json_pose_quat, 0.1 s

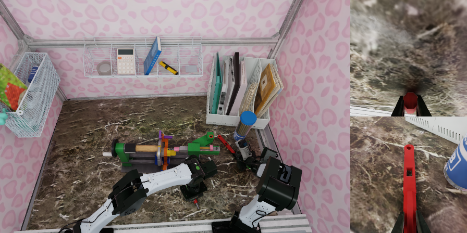R 337 -374 13, 71 39 -58, 48 -88 -1, 16. L 133 -142 14, -24 -9 -97, 37 -93 -1, 16. Camera -88 -45 979, 57 -3 -82, -5 -100 0
{"right": {"position": [0.337, -0.374, 0.013], "rotation": [0.115, -0.862, -0.217, -0.444], "gripper": 0.016}, "left": {"position": [0.133, -0.142, 0.014], "rotation": [0.020, 0.974, 0.186, -0.129], "gripper": 0.016}}

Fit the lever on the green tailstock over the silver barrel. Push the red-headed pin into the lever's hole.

{"right": {"gripper": 0.000}, "left": {"position": [0.133, -0.144, 0.028], "rotation": [0.025, 0.974, 0.185, -0.126], "gripper": 0.000}}
